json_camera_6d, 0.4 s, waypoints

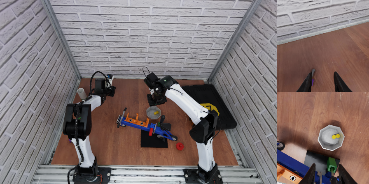R 97 70 843, -7 42 90, 97 -18 16, 39. L -194 -34 1012, 23 -30 93, 95 26 -16, 36. Camera 891, 2 -63 -78
{"right": {"position": [0.097, 0.070, 0.843], "rotation": [-0.228, -0.891, 0.394, 0.971, -0.177, 0.162], "gripper": 0.039}, "left": {"position": [-0.194, -0.034, 1.012], "rotation": [0.196, -0.919, -0.342, 0.952, 0.261, -0.157], "gripper": 0.036}}

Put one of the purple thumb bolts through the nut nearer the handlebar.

{"right": {"position": [0.097, 0.070, 0.843], "rotation": [-0.228, -0.891, 0.394, 0.971, -0.177, 0.162], "gripper": 0.039}, "left": {"position": [-0.231, 0.004, 1.047], "rotation": [0.289, -0.889, -0.356, 0.876, 0.395, -0.276], "gripper": 0.037}}
